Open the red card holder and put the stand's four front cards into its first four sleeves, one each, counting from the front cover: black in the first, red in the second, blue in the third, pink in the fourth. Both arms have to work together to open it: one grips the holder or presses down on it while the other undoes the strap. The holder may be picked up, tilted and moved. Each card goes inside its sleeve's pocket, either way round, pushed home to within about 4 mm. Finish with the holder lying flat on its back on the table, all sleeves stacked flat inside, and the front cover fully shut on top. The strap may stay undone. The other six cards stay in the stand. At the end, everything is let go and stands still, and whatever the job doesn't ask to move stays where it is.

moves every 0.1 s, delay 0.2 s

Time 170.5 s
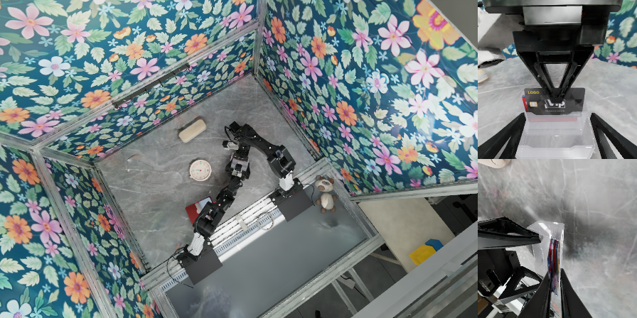C578 R507828322492594468524533591014 L504833319524524594597504474095

R501503498 L502477505508500496500
R500503497 L502478505507500496500
R500502497 L501481504506500497500
R499502497 L500486503504500498500
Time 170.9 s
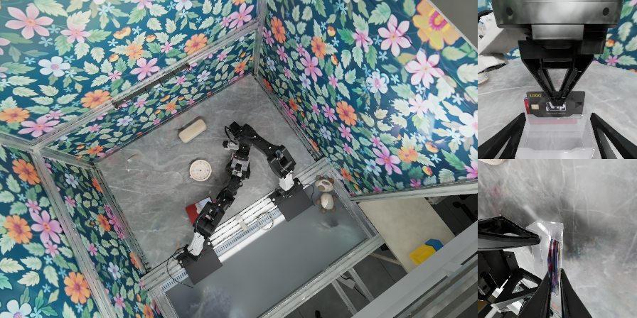C578 R508829323493595469524532592014 L505832320524521595597503475095

R497501501 L499494500
R496501508502503502500 L498504496
R496501510503503502500 L498507495497500502500
R496501510504502502500 L499507495497500502500
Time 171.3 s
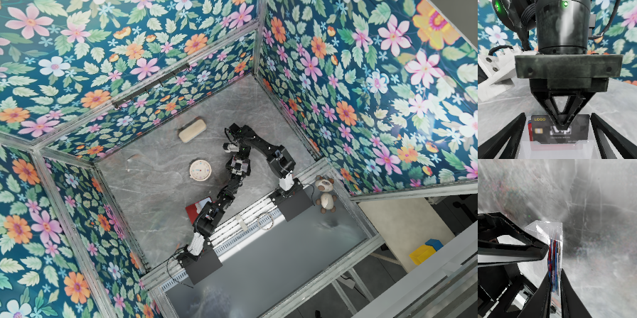C578 R508829319495593464523536590014 L505826322525513596597500475095

R496501509503502502500 L498507496497500502500
R497501507503502501500 L499506496
R498500506 L500503498
R499500504 L500501498
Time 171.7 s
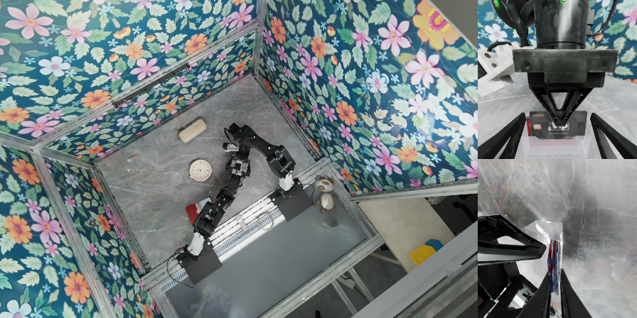C578 R508829320494594465523535591014 L505827321525515596597501475095

R500500503
R500499502
hold
hold
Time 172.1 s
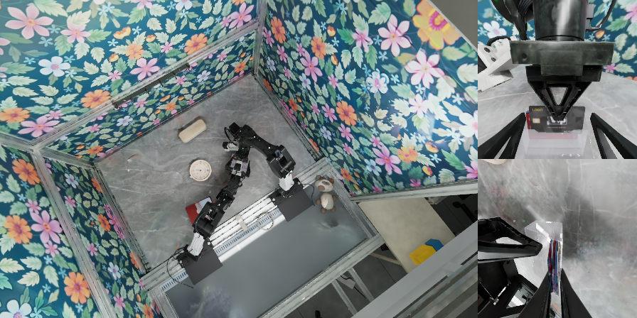C578 R507829321493594466524535591014 L505828321524516596597501475095

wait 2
L501500503
L501501506
L502500509
L503499510
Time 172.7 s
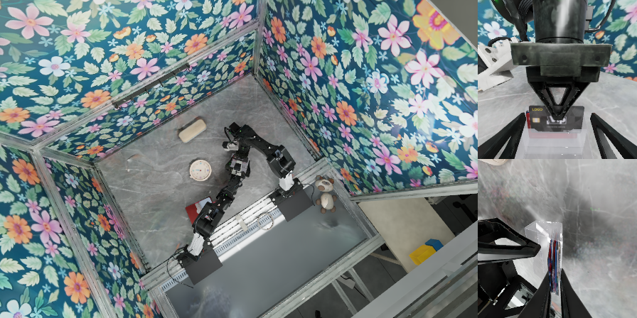C578 R507829321493594467524534591014 L505827321524516596597501475095

L503499511
L502502511
L501505511
L500506509
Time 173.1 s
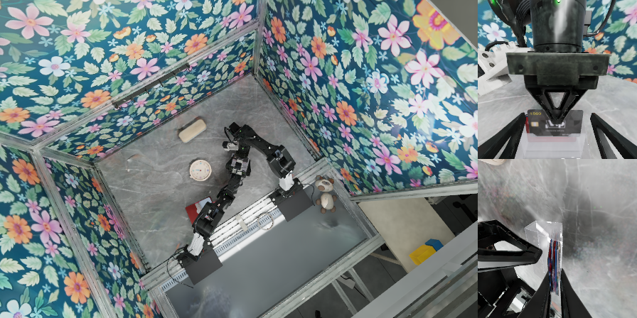C578 R507829321493594467524534591014 L505826322525516596597501475095

L500509507
L500511505499500501495
L500510505499500501495
L500510505499500501492
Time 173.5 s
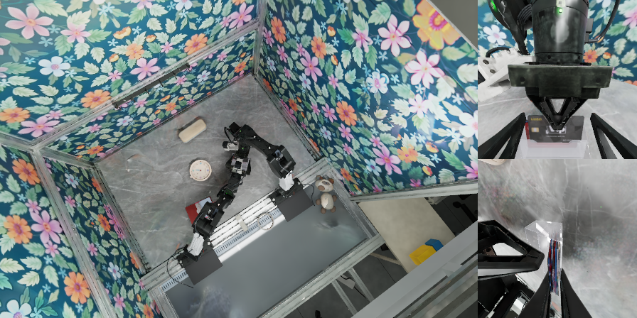C578 R507829321493594467524534591014 L505825323525515596597501475094

L500510505499500501492
L500509503499500501492
L500506501499500501494
L501504500
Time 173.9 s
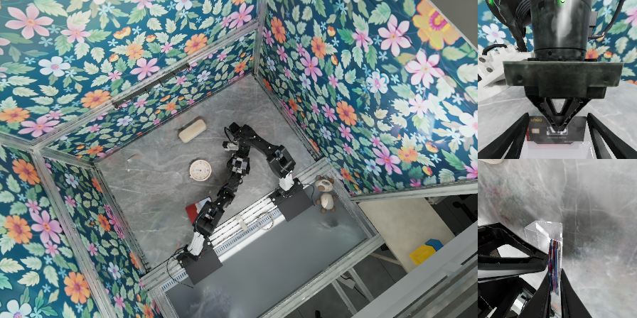C578 R507829322493594468525533591014 L505826324525515596597501475083

R499500498 L500502500
R499500498 L501502500
R499500498 L501502499
R499500498
R499500498 L501502499
R499500498 L500502499
R499500498
R499500498
R499500498
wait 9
L500501500500500500516
L500502500500500500516
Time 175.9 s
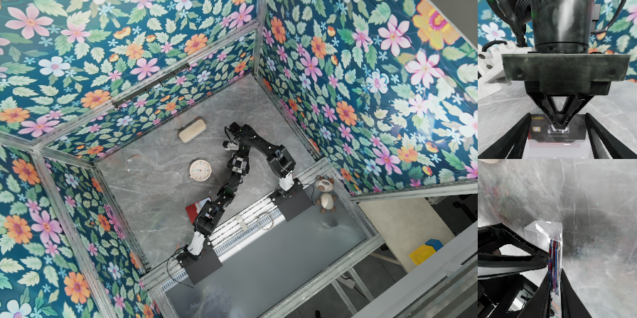C578 R508829322494595468525533591014 L505827324524516596597501475079

R501500498 L500501500500500500510
R503500498 L498501501
R503500498 L498501501
R503500498 L498501501
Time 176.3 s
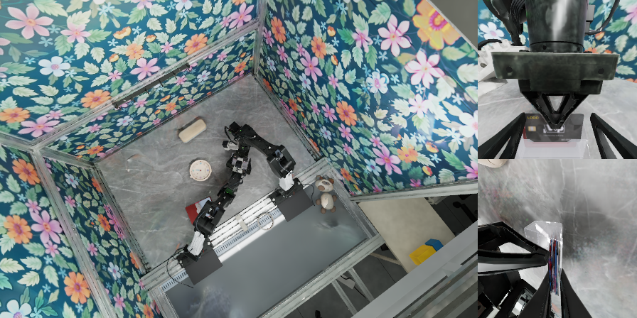C578 R507829322492594468525533591014 L506827324525516595597501474094

R503500498 L498501501
R503500498 L498501501
R503500498 L499501502
R503500498 L499501503
R502500498 L500501504
R502499498 L500501505
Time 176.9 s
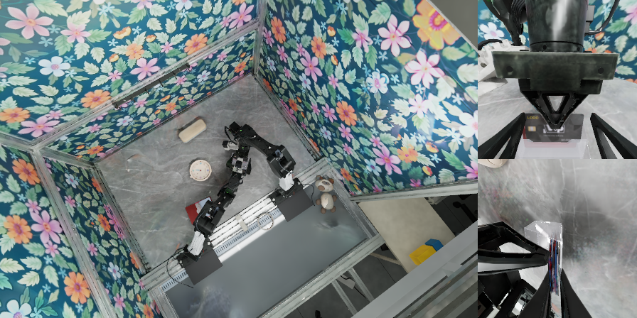C578 R507829322492594468525533591013 L506827324525515596597501474095

R502499498 L500501505
R502499498 L500501504
R501499497 L499500504
R501499497 L499500504
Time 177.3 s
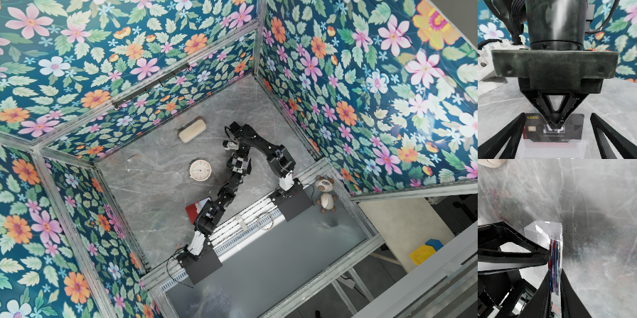C578 R507829323492594468525533591013 L506827325525515596597502474095

R501499497 L499501503
R501499497 L499500503
R501499497 L499500503
R501499497 L499500503
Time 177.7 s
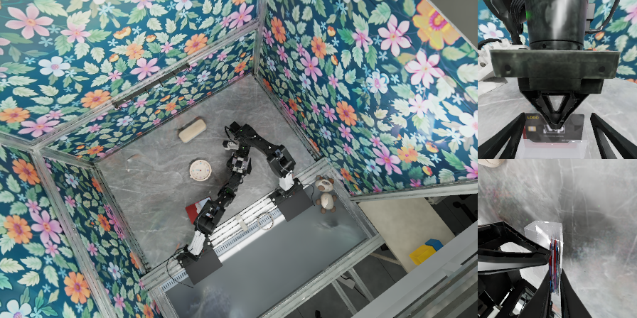C578 R507829323492595468525533591013 L506827325525515596597502474095

R501499497 L499500502
R501499497 L499500502
R501499497 L499500502
R501499497 L499500502
R501499497 L499500502
R500499497 L498500502
R500499497 L499500502
R500499497 L498500502500499500495
R501499497 L498500502500499500495
R500499497 L499499501500499500492
R499499498 L499499501500500500492
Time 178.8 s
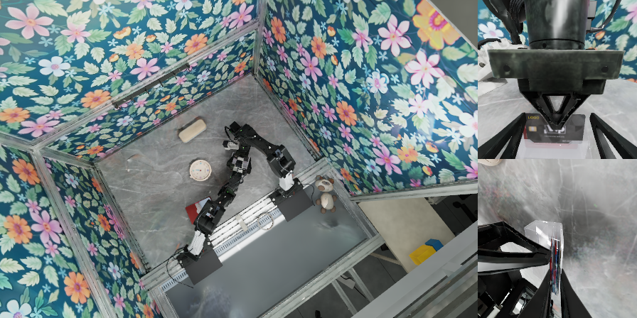C578 R508830323493595468525532591013 L506828325525515596597502474092

R499499498 L500499501500500500492
R498499498 L501499501500501500494
R498499498 L501499501500501500495
R498499498
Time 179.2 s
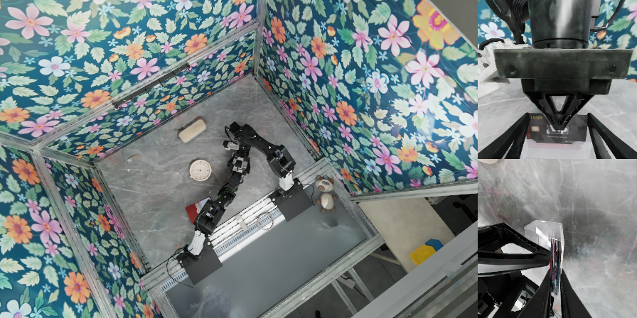C578 R508829323493595468526533591013 L506828325524515596597502475082

R498499498
R498499498
R499499498
R499499498
R498499498
R498499498
R499499498
R499499498
R499499498
R498499498
R498499498
R499499498
R498499499
R499499498
R499499498
R498499498
R498499498 L498499500500500500507
R499499498 L498498499500500500507
R499499498 L497498497500499500513
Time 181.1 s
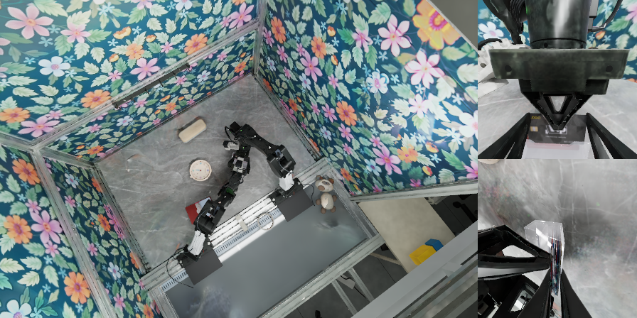C578 R508829323493595468526532591013 L506828325525515596597502474081

R499499498 L495497496500499500509
R499499498 L494497495500498500506
R499499498 L491497495
R499499498 L491496494
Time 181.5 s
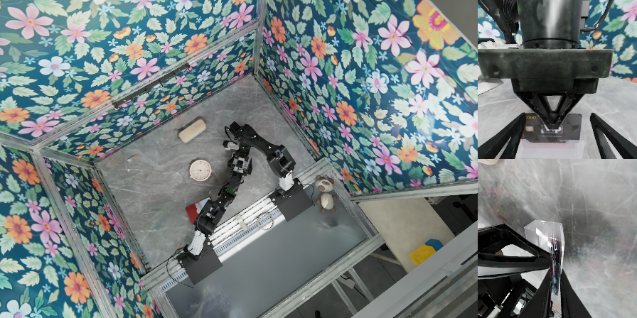C578 R508830323493595468526532591013 L508828325527515595596501472094

R499499498 L490496493
L491496494
L491496495
L492495496
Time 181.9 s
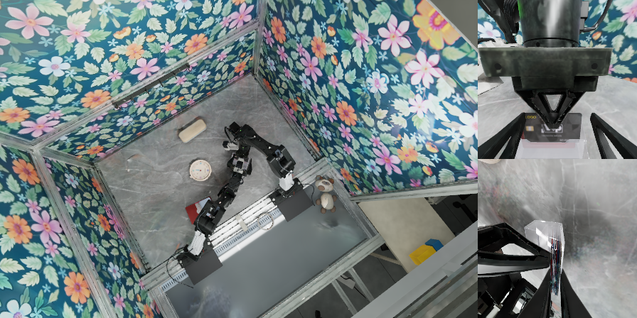C578 R508829322494595468525532591013 L507828324527515595596501472094

L492495496
L492495496
L492495496
L492495496
L492495496
L492495496
L492495496
L492495496
L492495496
L492495496
L492495496
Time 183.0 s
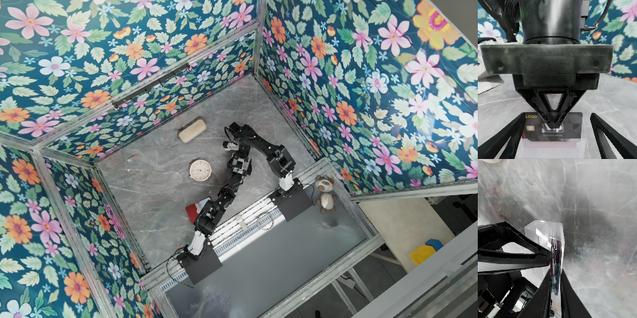C578 R508829322493594468525533591013 L507828324527515595596501472094

L491496496
L490496497
L490497497
L489497497
L488497497
L487497497
L486497496
L486497496
L487497496
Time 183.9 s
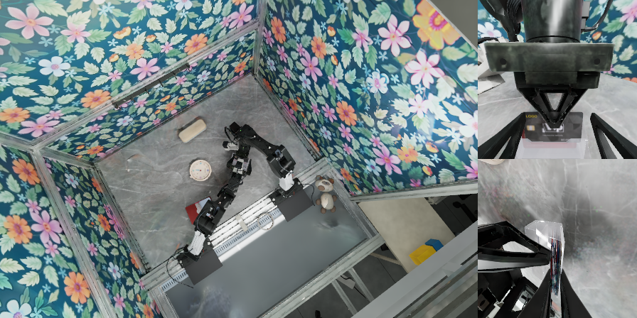C578 R507829322493594467525534591013 L507828323527515595596501472094

R500501503 L491494496
R500501504 L493494496
R500501504 L494493496
R500501503 L494493496
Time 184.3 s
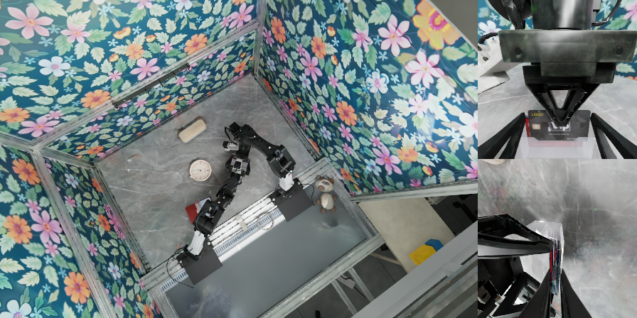C578 R507829321493594466525535590013 L505829323526516595596502473095

R501501504 L494494496
R502502506503500499500 L495495498
R503502507504500499500 L496495500
R504503508504500498500 L498495501
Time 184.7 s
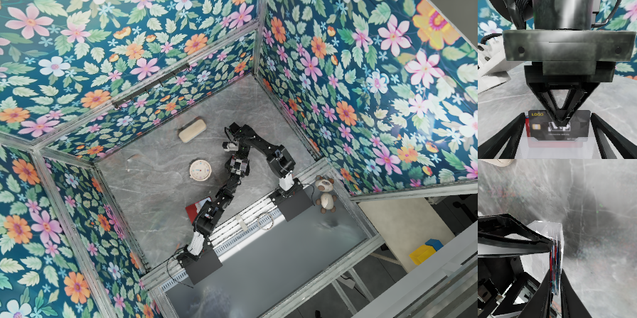C578 R507829320491593464524537590013 L504828322526516595596502473095

R504503508504500498500 L498496501
R503502508504500498500 L498496501
R503502507504500498500 L498496501
R503502507504500498500 L498496501
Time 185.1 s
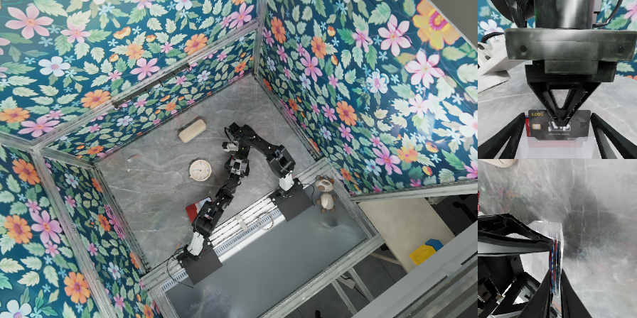C578 R507829320491593464524537590013 L504828322526517595596501473095

R502502506504500499500 L500495501
R501502506503500499500 L500495501
R501502505 L500495501
R501501505 L500495500
R501501505 L500495500
R500501504 L500495501
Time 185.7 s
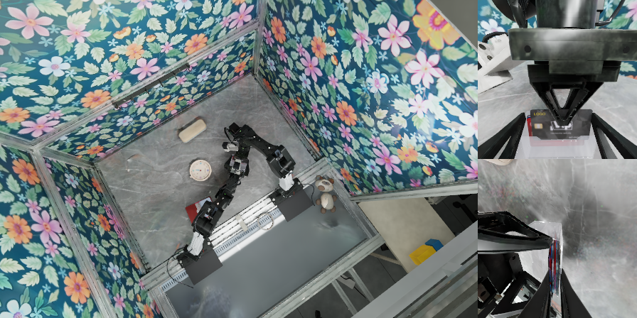C578 R507829320492593465524536590013 L503829322526517595596502474095

R496500500 L507494499501503499500
R495499498499500503500 L511494497501505499500
R495499498 L511494497501505499500
R495499498 L509497498501504499500
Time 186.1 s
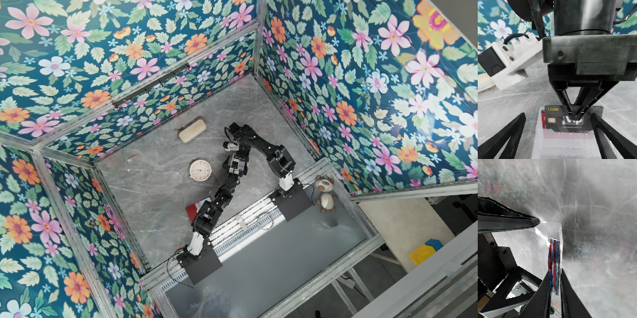C578 R508829322495595468525532591013 L500829323521517596598502478095

R495499499 L507499499500503499500
R495499499 L506500499
R496499498 L505500499
R496499498 L503500500
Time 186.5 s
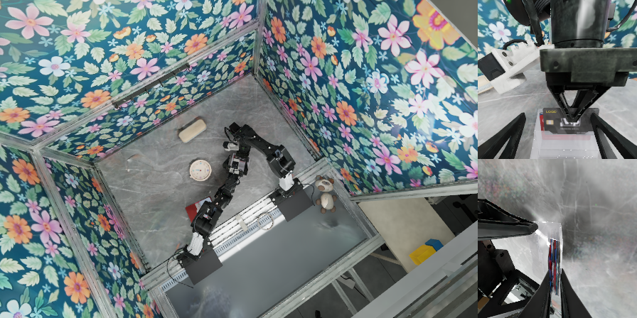C578 R508829322495595468524532591013 L501827323523516596597502477095

R498499498
R499500499
hold
hold
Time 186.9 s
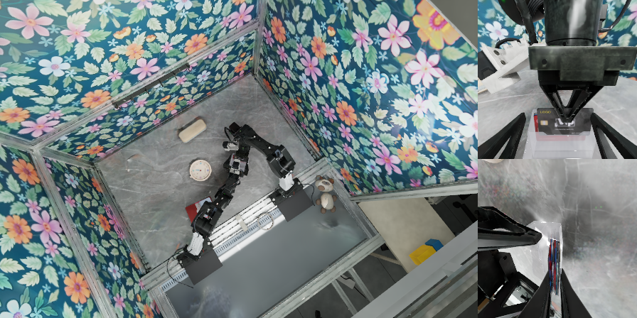C578 R507829322493594467524534591013 L502827323524517596597501475095

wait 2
L502500500
L503499500
L505500499
L505500498
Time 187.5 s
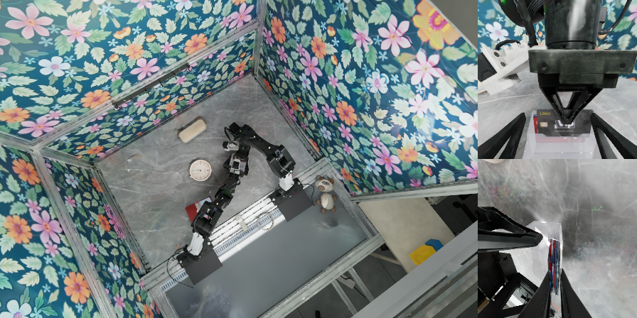C578 R507829321493594467524534591013 L502827323524516596597501475095

L504501500
L502502501
L500502504
L500504505
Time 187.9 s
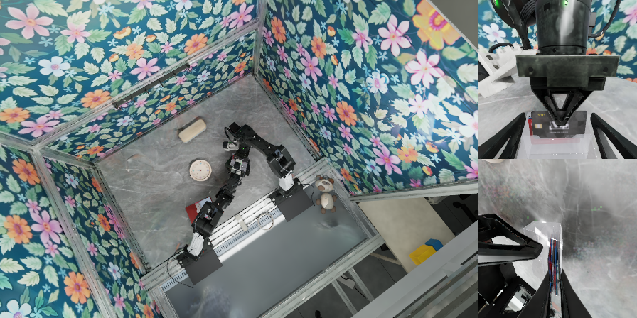C578 R507829321493594467524534591013 L504826322526515595597501474095

L499506505
L499508506
L499511506498499502500
L498513506497499502500
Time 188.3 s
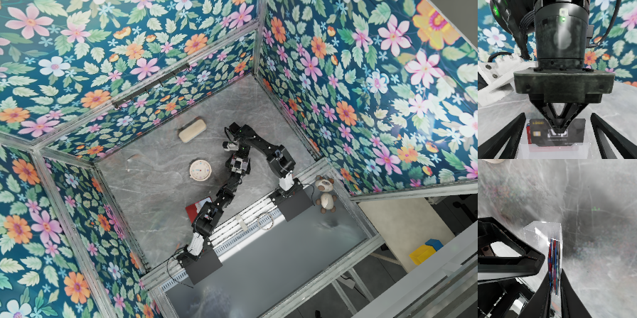C578 R507829321493594467524534591013 L505824324526513596597501474095

L498516504497499502500
L498519502496499503500
L498521500496499503500
L497520500496499503500
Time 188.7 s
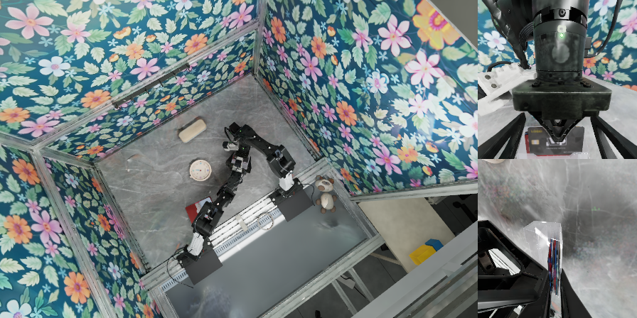C578 R507829321493594467524534591013 L506822325526512596597500474095

L497520501496499503500
L497520501496499503500
L498517500496499502500
L498511500498499502500
L498503500
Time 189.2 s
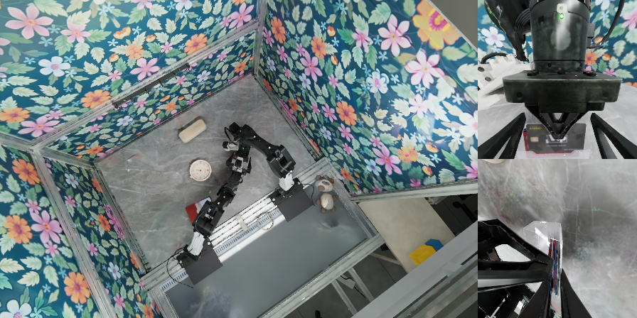C578 R507829321493594467524534591013 L506825325526514596597501474095

hold
hold
hold
L500499500500500500495
